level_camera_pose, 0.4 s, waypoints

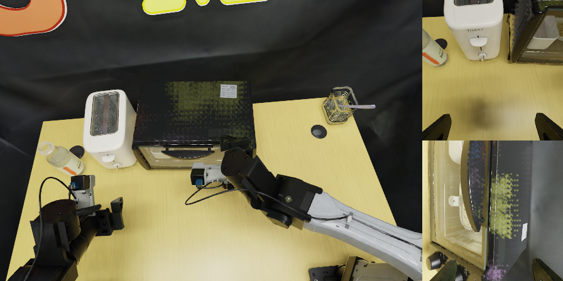R 28 596 258, -35 54 76, -4 -82 57, 80. L -285 635 136, -3 71 70, 100 -1 5, 92. Camera 835, -1 90 44, 100 1 0
R507649315465554576496418557080 L429659284497571570600499505092

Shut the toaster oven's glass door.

R508639308465550579503416554080
